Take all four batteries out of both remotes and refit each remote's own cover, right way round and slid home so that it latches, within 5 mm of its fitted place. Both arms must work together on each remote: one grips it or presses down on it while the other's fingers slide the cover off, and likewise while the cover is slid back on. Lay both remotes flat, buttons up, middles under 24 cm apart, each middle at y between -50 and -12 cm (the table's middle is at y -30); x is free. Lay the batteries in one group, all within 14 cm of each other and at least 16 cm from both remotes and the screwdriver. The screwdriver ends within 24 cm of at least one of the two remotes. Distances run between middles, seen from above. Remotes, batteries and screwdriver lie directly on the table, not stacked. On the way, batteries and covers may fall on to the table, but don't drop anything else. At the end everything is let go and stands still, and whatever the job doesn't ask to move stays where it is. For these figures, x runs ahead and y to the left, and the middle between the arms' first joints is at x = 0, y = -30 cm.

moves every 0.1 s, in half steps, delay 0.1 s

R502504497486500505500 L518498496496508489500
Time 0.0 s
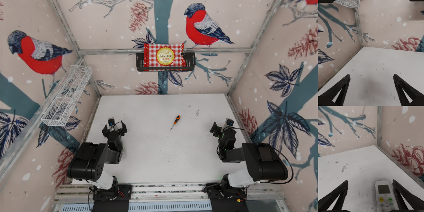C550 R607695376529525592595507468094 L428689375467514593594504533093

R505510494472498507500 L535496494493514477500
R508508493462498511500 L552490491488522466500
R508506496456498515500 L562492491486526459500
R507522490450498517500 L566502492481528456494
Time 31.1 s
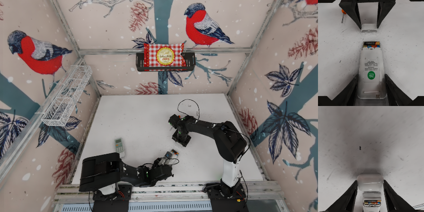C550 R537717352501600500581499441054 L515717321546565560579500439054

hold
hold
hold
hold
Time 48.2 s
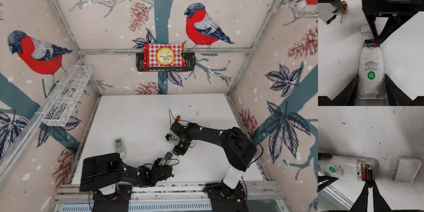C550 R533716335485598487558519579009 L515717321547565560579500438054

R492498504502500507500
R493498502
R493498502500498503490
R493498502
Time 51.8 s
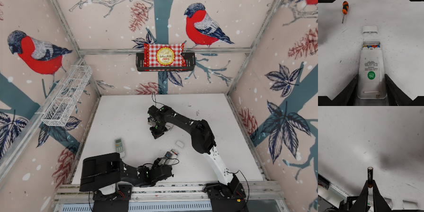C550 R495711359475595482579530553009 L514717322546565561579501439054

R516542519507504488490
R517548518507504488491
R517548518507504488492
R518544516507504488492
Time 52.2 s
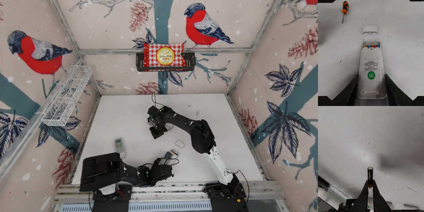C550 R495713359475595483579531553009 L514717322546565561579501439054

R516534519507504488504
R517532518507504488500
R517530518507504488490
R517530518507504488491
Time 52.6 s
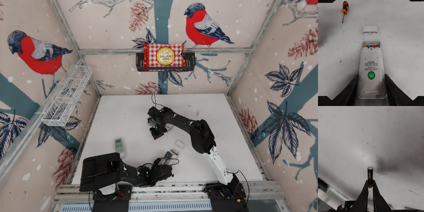C550 R495714359475595483579531553009 L515717322546565561579501439054

R518528516505504486492
R516522515506504489492
R513510512506502492504
R508500509505502496500
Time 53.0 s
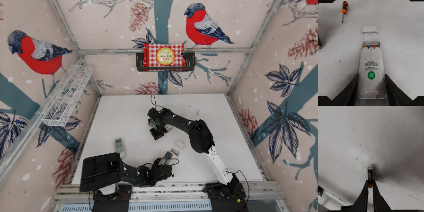C550 R496718360479596484581527552009 L515717321546565561579501439054

R505496506501500498490
R503496502
R500494500
R498494499500500500504
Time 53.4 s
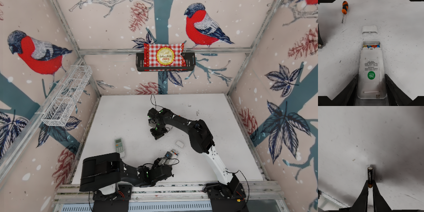C550 R497718361480597486581525553009 L515717321546565561579501439054

R498494499
R499494502500500500490
R499494502
R498496503
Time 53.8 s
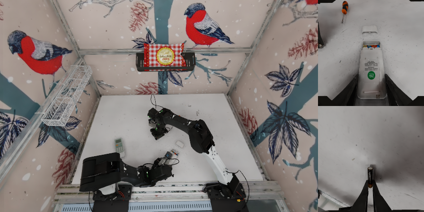C550 R497718361480597485582524552009 L515717321546565561579501439054

R497498500
R499500502500500500504
R498500499500500500514
R500500500500500500512
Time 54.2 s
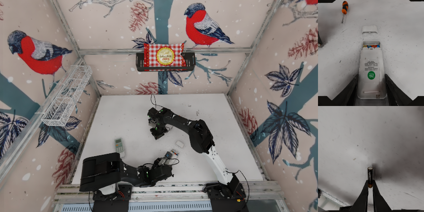C550 R497718361480597486581524553011 L515717321546565561579501439054

R500502500500500500508
hold
hold
hold
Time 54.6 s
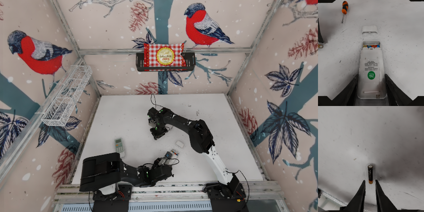C550 R497717361480597486581524553021 L515717321546565561579501439054

R503484502500504500500
R509466504500508497500
R514448501500522493540
R517434498501534488540
R534438485499544484537
R544432478502548484516
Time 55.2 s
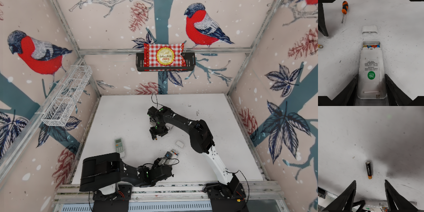C550 R498715361483598486588521544064 L515717321546565561579501439054

R553434470504550485508
R559440462504552485500
R559456462504552485500
R555468464506552485500
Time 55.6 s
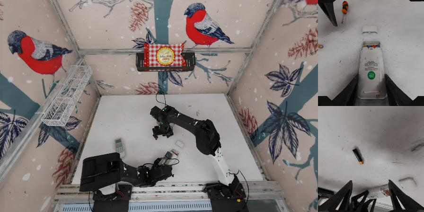C550 R507708356490599488597513521075 L515717321546565561579501439054

R551474466506552485500
R551476466508552486500
R553478467508552486500
R555478467508552486500
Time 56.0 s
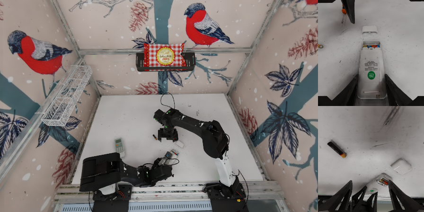C550 R515707350497599489600503496075 L515717321546565561579501439054

R555484467509552484500
R557488465508552483500
R555496464508552483500
R554502465508552483500
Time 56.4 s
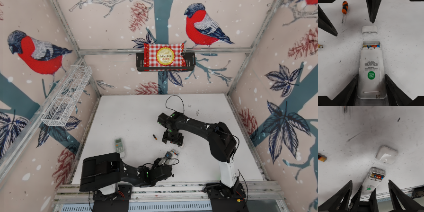C550 R524707345503599490596494471075 L515717321546565561579501439054

R542512464508550483500
R527516465506546485500
R515512474507536488500
R504510478508526493500
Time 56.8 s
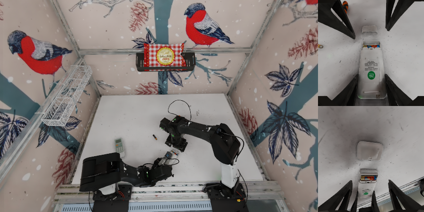C550 R529711339510599489586486450075 L515717321546565561579501439054

R500510483508518493500
R502510484505512494500
R505508486504508495500
R510512490504504495500
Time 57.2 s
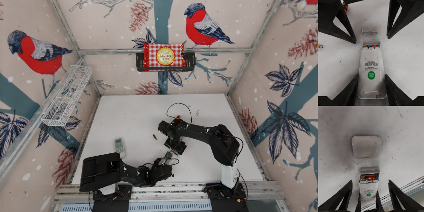C550 R527712337510599490581486442075 L515717321546565561579501439054

R512516491502502494500
R510518493502500494500
R508518496502500494500
R508522496500500493500
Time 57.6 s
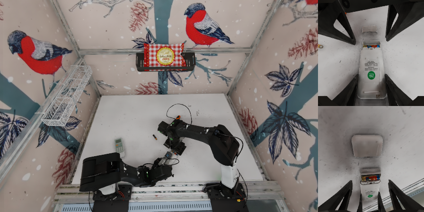C550 R526713337509599491580488441075 L515717321546565561579501439054

R510520493499500492495
R513516492499498492495
R513510492500498493500
R512506494502498494500
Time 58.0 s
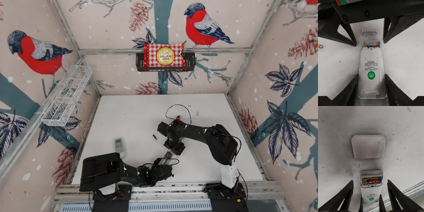C550 R526715337509599491579487440071 L515717321546565561579501439054

R513506492500498493500
R513506492500498493500
R513506492500498493500
R510504493
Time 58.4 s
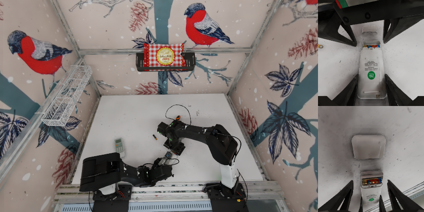C550 R526715337510599491580487441071 L515717321546565561579501439054

R508502496
R505500496
R504500498
hold
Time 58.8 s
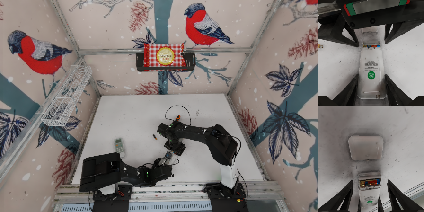C550 R527716337512599492580486441071 L515717321546565561579501439054

hold
hold
R501498498499500502495
R500498500499500502495
R500498500499500502490
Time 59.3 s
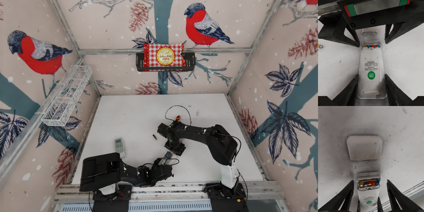C550 R527716337512599492580485441068 L515717321546565561579501439054

R500498500499500502490
R500498500499500502490
R500498500499500502490
R498498499499500502493
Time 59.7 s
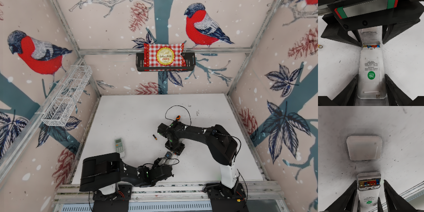C550 R527716337512599492580485441054 L515717321547565560579500439054

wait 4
R498502496
R497506498500500503500
R497510498502500504500
R498510499
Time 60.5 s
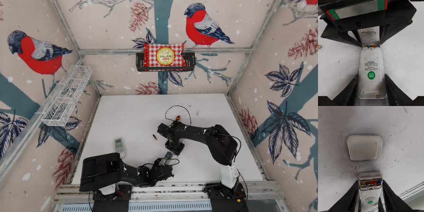C550 R527716337512599492580485441049 L515717321547565560579500438054

R498508499
R498508499
R498508499
R498506499
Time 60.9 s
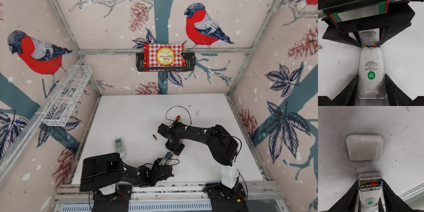C550 R527717336511599492580486441049 L515717321547565560578500438054

R498506499502500501495
R498506499502500501495
R500508500502500501490
R500506500500500500495
R500506500500500500495
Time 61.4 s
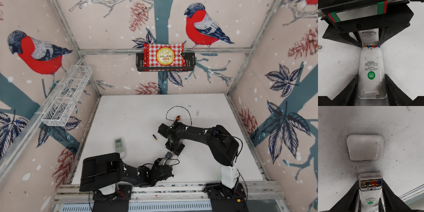C550 R527717337510599493580488441047 L515717321547565560578501438054

R500506500498500499495
R500506500498500496505
R497506500496500495500
R497504500495500494500
R497504500494500491500
R497502500493500490500
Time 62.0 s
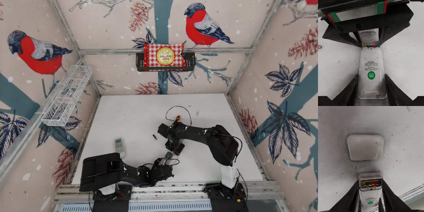C550 R527717337511599492580487441047 L515717321547565560579500438054

R497502500491502488500
R497502500490502487500
R497502500491502486500
R497502500491502486500
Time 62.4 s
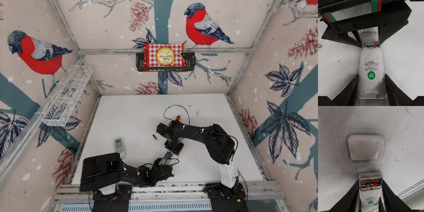C550 R527716337515598489580481443047 L515717321547565560579499439054

R500502500489504484500
R500502500489504484500
R498500499489502482500
R497500500487502480500
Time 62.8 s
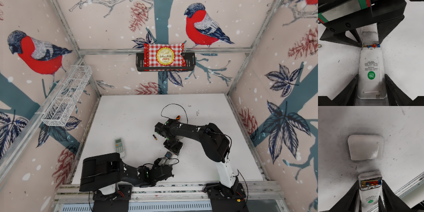C550 R527716337521596484578473444047 L515717321547565560579499439054

R496498502487502480500
R495496504487502480500
R495498504491502486500
R496500502496502489500
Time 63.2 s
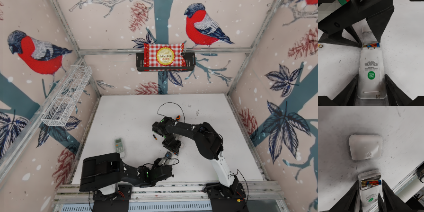C550 R526715337529593478575463446048 L515717321546565561580500439054

R497500500498502493500
hold
hold
hold
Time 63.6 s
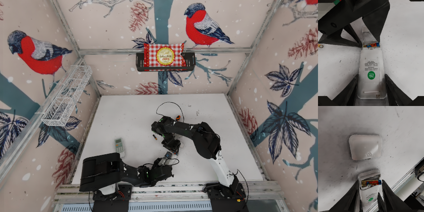C550 R526715337531592476575461446048 L515717321546565561580500439054

hold
hold
hold
hold
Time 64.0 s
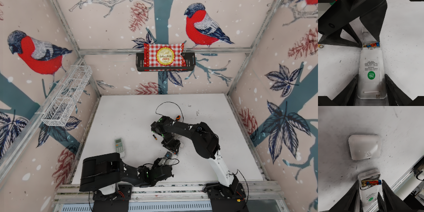C550 R526715337532591475574459446048 L515717321546565561579501439054

hold
hold
hold
R499500502502500501514
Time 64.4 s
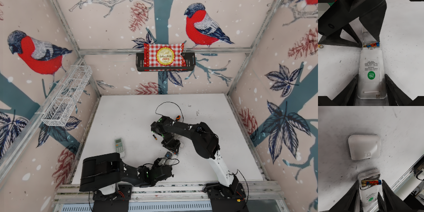C550 R526715337533591475573459446048 L515717321546565561579501439054

R499500502502500501510
R499490502502498501518
R503472502499498502511
R498462503507498510519
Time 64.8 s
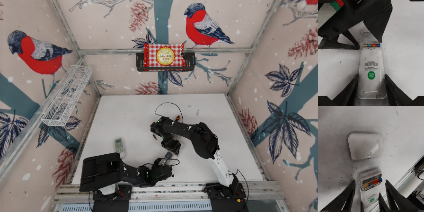C550 R526715337534591475572458445066 L515717321546565561578502438054

R488456506514498521513
R487458508521498531507
R487458508527498538500
R491462508530498543500
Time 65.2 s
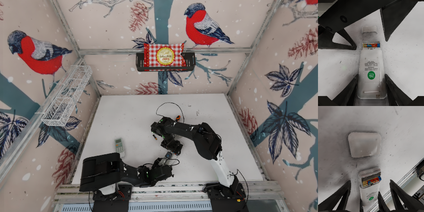C550 R526714336529594479575465444081 L515717321546565561579502438054

R490468510532498544500
R491478508530498543500
R489486512530498543500
R486490512525498534500
